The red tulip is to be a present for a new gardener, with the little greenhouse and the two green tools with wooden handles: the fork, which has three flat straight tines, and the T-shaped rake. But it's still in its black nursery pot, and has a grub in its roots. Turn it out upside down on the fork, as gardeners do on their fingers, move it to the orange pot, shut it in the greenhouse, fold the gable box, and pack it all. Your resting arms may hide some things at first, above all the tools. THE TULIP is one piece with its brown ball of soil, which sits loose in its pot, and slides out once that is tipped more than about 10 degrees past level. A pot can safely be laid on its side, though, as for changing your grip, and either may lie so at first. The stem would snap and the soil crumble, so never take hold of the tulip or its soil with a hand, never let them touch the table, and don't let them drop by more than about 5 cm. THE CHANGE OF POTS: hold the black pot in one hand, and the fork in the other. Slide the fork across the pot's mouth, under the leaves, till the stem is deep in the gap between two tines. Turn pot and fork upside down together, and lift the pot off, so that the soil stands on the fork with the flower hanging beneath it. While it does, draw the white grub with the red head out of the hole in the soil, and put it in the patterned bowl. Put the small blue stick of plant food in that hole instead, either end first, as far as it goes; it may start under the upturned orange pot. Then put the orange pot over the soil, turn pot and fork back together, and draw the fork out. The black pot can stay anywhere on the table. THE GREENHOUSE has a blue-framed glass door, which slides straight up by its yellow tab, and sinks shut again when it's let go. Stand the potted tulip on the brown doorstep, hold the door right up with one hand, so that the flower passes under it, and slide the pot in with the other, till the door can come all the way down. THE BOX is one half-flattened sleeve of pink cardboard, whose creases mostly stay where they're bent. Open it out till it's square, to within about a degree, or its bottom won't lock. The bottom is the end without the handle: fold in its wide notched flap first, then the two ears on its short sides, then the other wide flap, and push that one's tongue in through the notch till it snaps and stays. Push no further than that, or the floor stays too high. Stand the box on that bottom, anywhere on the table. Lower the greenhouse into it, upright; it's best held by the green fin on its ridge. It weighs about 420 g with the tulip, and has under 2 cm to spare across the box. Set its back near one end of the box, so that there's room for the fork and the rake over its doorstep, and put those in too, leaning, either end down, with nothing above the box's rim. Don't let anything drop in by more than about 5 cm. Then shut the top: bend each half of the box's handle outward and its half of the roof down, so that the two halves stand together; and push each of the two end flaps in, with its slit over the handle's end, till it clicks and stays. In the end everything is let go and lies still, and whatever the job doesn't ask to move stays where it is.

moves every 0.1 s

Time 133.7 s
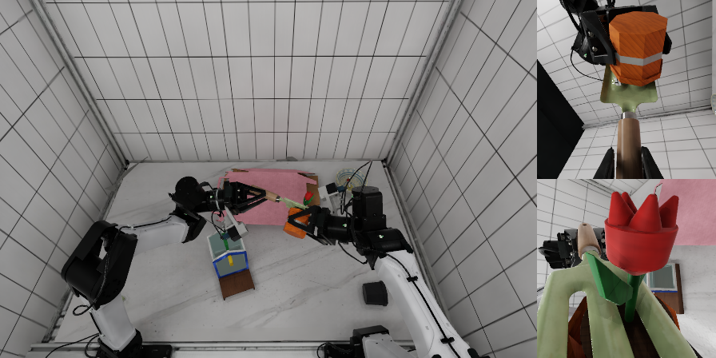C549 R514657350415537536545588515062 L495650366599484499516594529022

R501496507506501499490 L501494499503494496490
R501496507506501499490 L501494499502494496490
R501496507506501499490 L501494499502494496490
R501496507506501499490 L501494499502494496490
R501496507506501499490 L501494499502494496490
R501496507506501499490 L501494499502494496490
R501496507506501499490 L501494499502494496490
R501496506505501499490 L501494499502494496490
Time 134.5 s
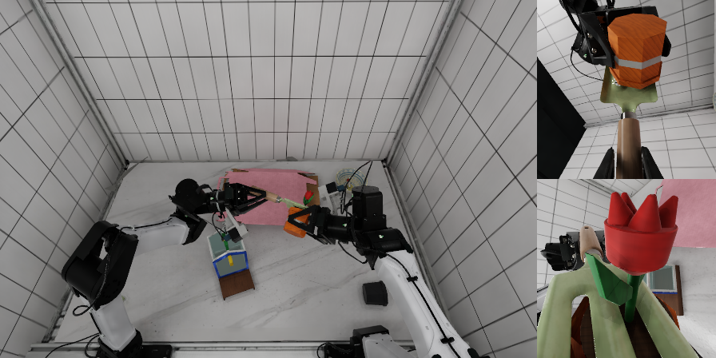C549 R514657350415537537545588517062 L495651366598482500517594530022

R501497505504501500490 L500493501501495497490
R501498504503501500490 L500494501501497498490
R501498503 L500494501
R501500502 L500495501
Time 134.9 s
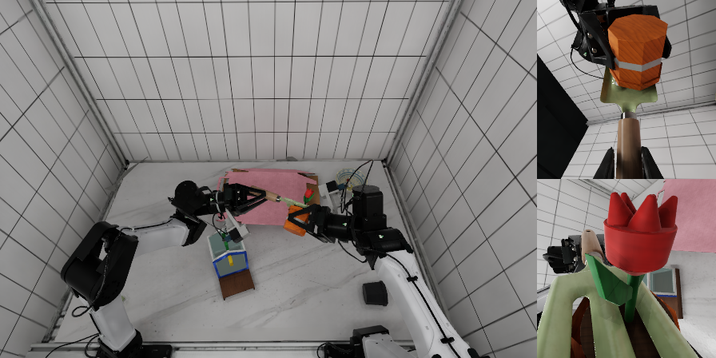C549 R514656351415536538545587519062 L495650366598481502518593531022

R501500502 L500496501
R501500502 L500496500
R501500502 L500496500
R501500502 L500496500
L500496500
L500496500
L501496500
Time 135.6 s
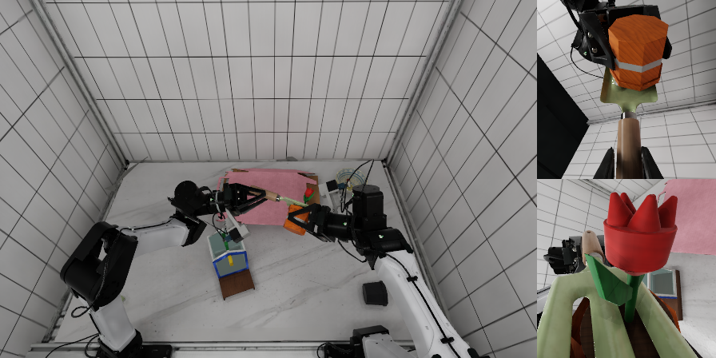C549 R514656351415535539545587520062 L495650366598480503518593532022

L501497500
R501502500 L501498500
R501502499
R500502499
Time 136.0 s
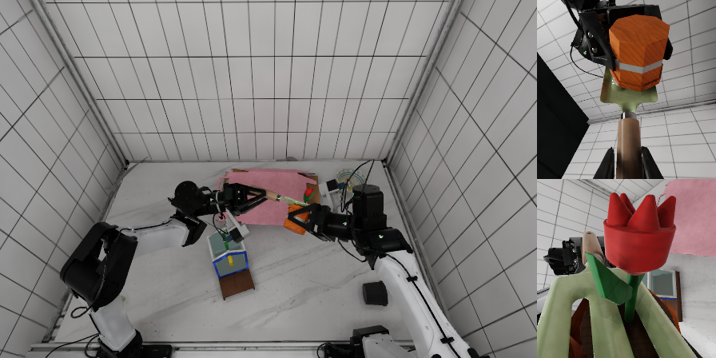C549 R515656351415535539545587520062 L495649366598480503518593532022

R500502499
R500502499
R501502499
R501502499 L495498502
R500502499 L491498503501501500490
R500502499 L486499505
R500502499 L482500508
R501502499 L478503510499501501490
L475506513
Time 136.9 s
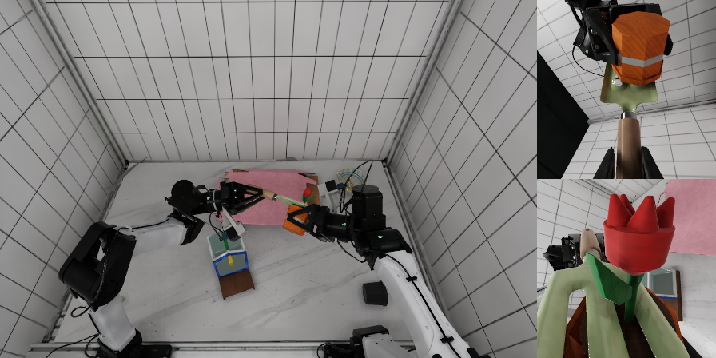C549 R514656351415536539545587520062 L492649367598480502518593532022

L474508514
L475510515498500501490
L472507519498499501490
L471504521499499501490
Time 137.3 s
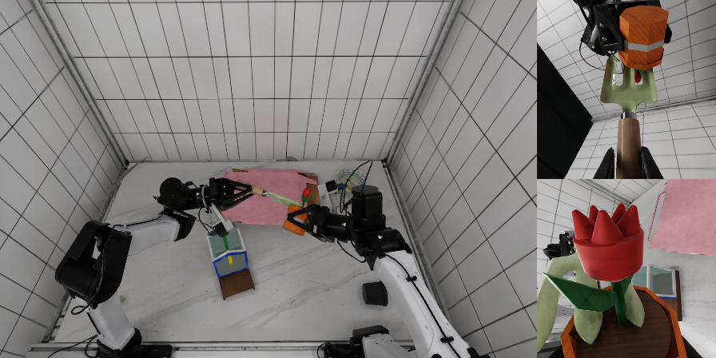C549 R514656351415536539546587520062 L485648369598480501519592534022

L477505519
L480507519
L482509519497499501490
L481512520496499501490
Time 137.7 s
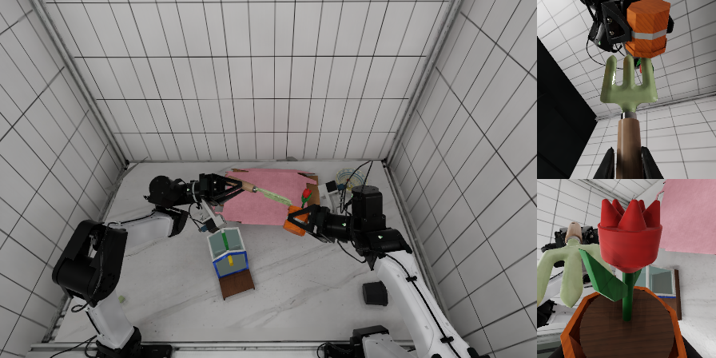C549 R514657351415536539546587519062 L479645371598480499519591536022

R500498500 L482514521495498501490
R500498500 L487515519495498501490
R500498500 L489514519495498501490
R499497500 L489514519495498501490
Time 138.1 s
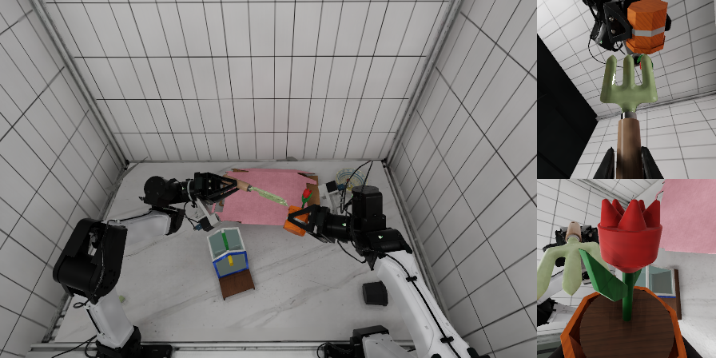C549 R514657351415536539546587519062 L476646372598480498519591537022

R499498500 L488514521494497501490
R499498500 L491515517494497501490
R499497500 L495515513493497500490
R499498500 L497515512493497500490
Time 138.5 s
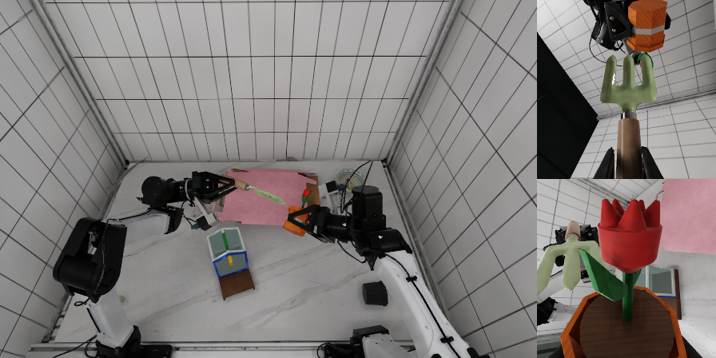C549 R514657351415536539546587519062 L475645372598480498520591537022

R499498500 L497515513493497500490
R499498500 L495516515493496500490
R499497500 L495517515493496500490
R499498500 L495517515493496501490
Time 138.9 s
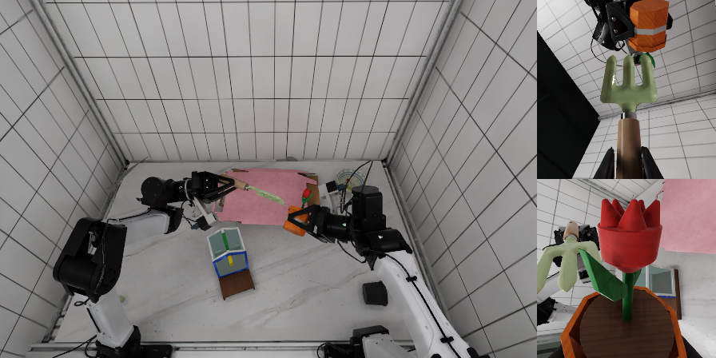C549 R514657351415536539546587519062 L475645372598479498520590538022

R499498500 L496518515492496501490
R499498500 L496518516492496501490
R499498500 L496518516492496501490
R499498500 L495518516492496501490
R500498500 L495518516492496501490
R500498500 L496518516492496501490
R500498500 L496518516492496501490
R499498500 L496518516492496501490
R499498500 L495518516492496501490
R500498500 L500500500500500500490
R500498500 L500500500
R500498500
R499498500 L498501503
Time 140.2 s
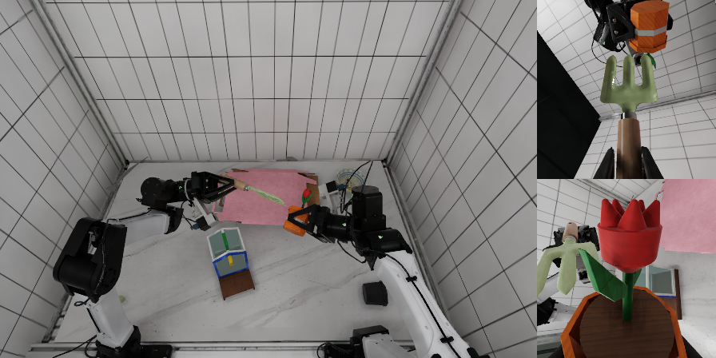C549 R514657351415536539546587519062 L475645371598479497520590538022

R500498500 L498501504
R500498500 L497506508496498500490
R500498500 L496514515492496501490
R499498500 L495519518491495501490
R499498500 L496519518491495501490
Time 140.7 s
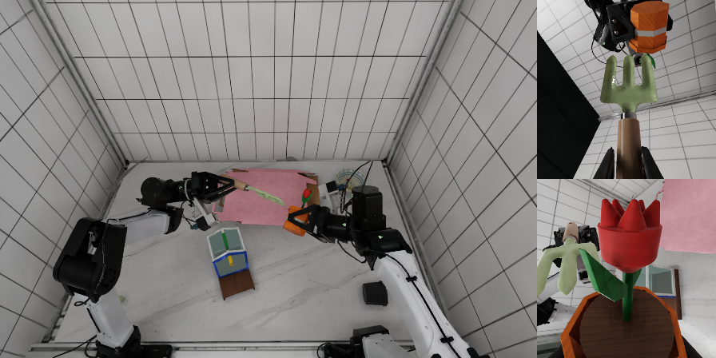C549 R514657351415536539546587519062 L475645371598479497520591537022

R500498500 L497518516492496501490
R500498500 L497517516492496500490
R500498500 L497516515493496500490
R499498500 L497516515493496500490
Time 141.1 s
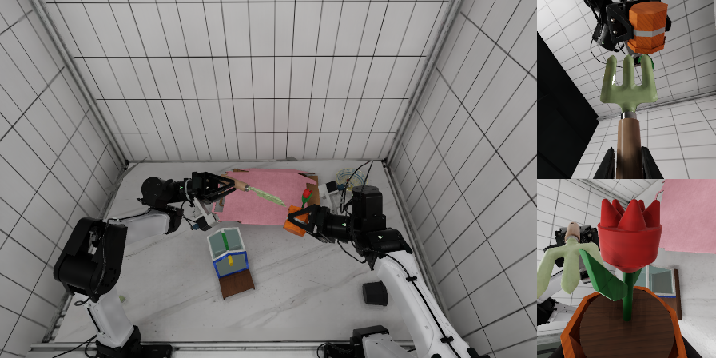C549 R514657351415536539546587519062 L475645372598480497520591537022

R500498500 L497515515493496500490
R500498500 L497515515493496500490
R500498500 L497515515493496500490
R499498500 L497515515493496500490
R499498500 L497515515493496500490
R500498500 L497513513494496500490
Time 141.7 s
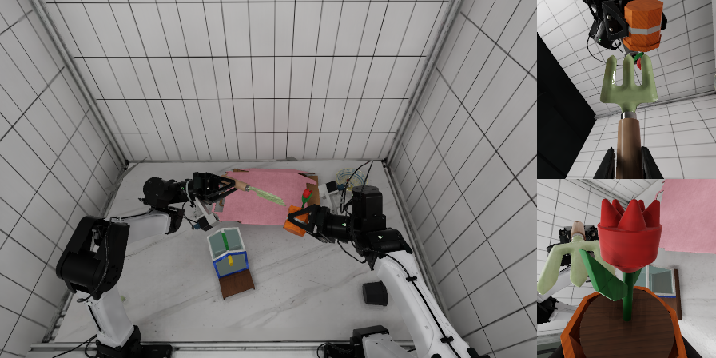C549 R514657351415536539546587519062 L475648374598480499519592534022

R500498500 L497507509496497500490
R500498500 L498502504
R499498500 L499501502
R500498500 L499501502
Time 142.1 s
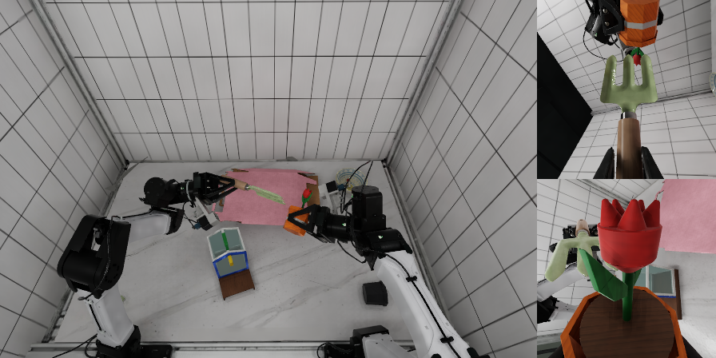C549 R514657351415536539546587519062 L474649375598480502519593532022

R500498500 L499501502
R500498500 L499501502
R499498500 L499501501
R500498500 L499501502
R500498500
R500498500
R500498500
R497502498503501498490 L495501503497498499490
R495505495505501497490 L491502505495497499490
R489515489510504493490 L482503509489495497490
R485524485513506491490 L475503512485493495490
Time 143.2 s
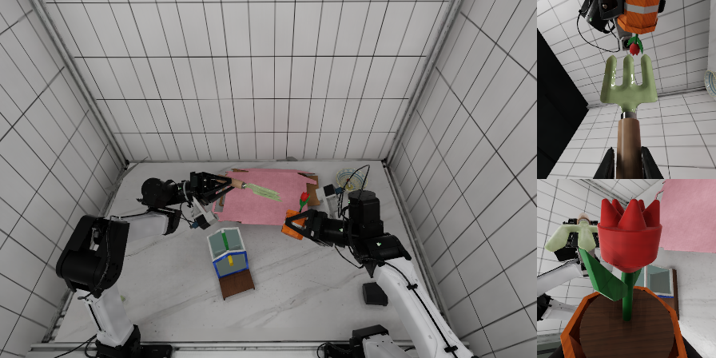C549 R512660347417538540549584523062 L471650377598479507518595526022

R482530484517508488490 L469502514481491493490
R484530489519512487490 L467500515480491492490
R492518500516512491490 L478497509486494493490
R494517503517514491490 L478497509486494493490
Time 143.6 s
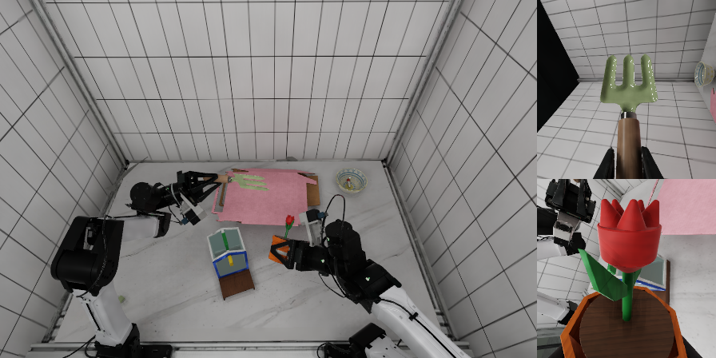C549 R504670338422542546559573533062 L461652383595477522522597508022

R493518503519516491490 L476500509485493492490
R493516501516513492490 L480500507488494494490
R493517500517514492490 L476503509487493493490
R494515503520517492490 L475506509486493493490
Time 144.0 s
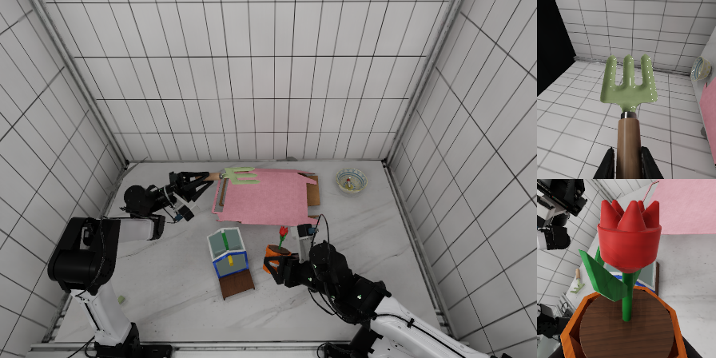C549 R500678334429544556569561539062 L454655387591476533527596494022

R494512502517514494490 L480505506488494494490
R494514500517514493490 L477509509487493494490
R495514503520517493490 L476512510485493493490
R495511501517514494490 L480511508488495495490
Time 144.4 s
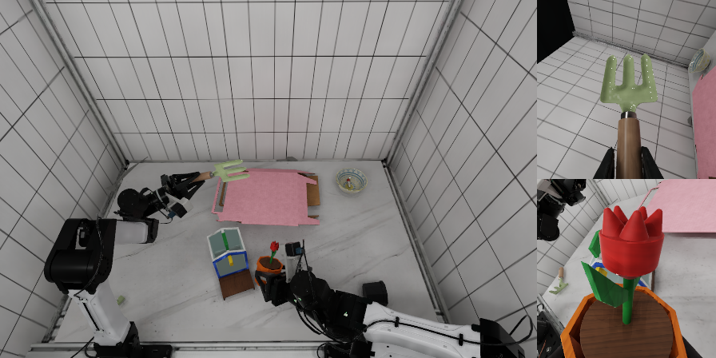C549 R494686328436543564576547545062 L446659390587476544534593483022

R494514499518514493490 L476515511485494494490
R494512500520516494490 L476518512483493493490
R495506500519514497490 L481515509486495494490
R495511496519514495490 L478517511484494494490
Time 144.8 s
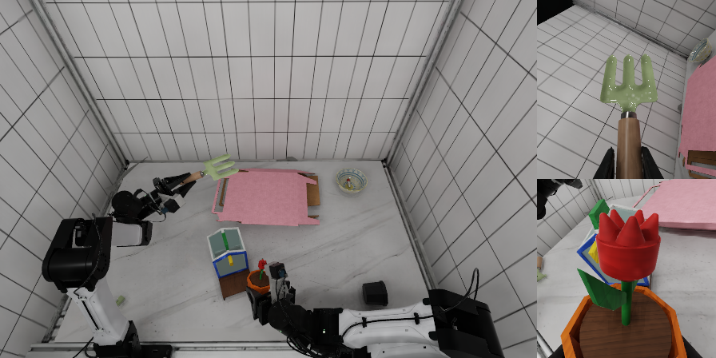C549 R489694324445540573583531546062 L438664394581479555541587472022

R495510496520515495490 L476518512483494494490
R495504497518513497490 L480515509486495495490
R494507494518513496490 L478518510484494494490
R491504493520514497490 L477521511482494494490
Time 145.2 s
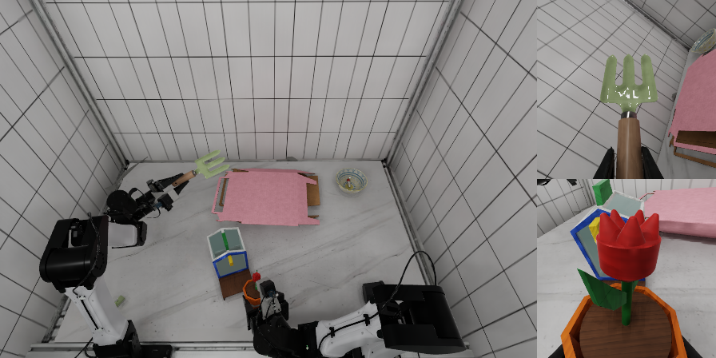C549 R486702320453534582588515544062 L431668399576484564548579463022

R492502494517512498490 L481517509485495495490
R491505492517512497490 L477519511483494494490
R492504492518513497490 L476520512482494493490
R492507491518512496490 L471523515480493492490
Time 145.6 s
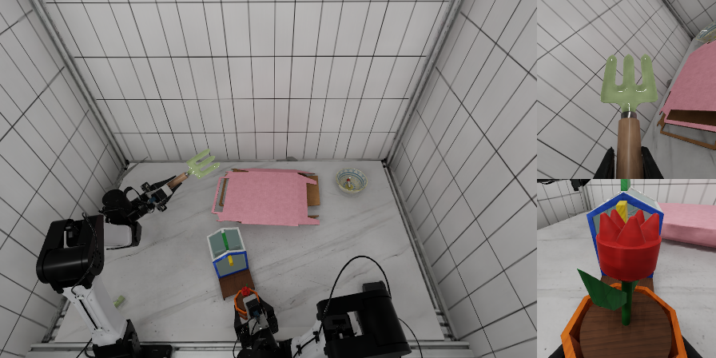C549 R480708315460525588591503541062 L422676402569493572556568453022

R497507492515510495490 L467523517479492492490
R506498500511510498490 L467520519479492492490
R508493503509508500490 L468519519479492492490
R509494504507507499490 L469520518479492492490
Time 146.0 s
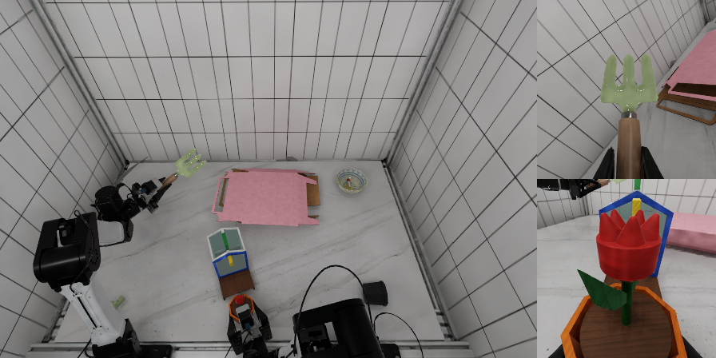C549 R477709314464519591593499537062 L410684408559506581567551447022

R510497503506506498490 L469523518478492492490
R510499502505505497490 L480516512484496494490
R509499502505504497490 L481517511485496494490
R508499502505504497490 L481519511485496493490
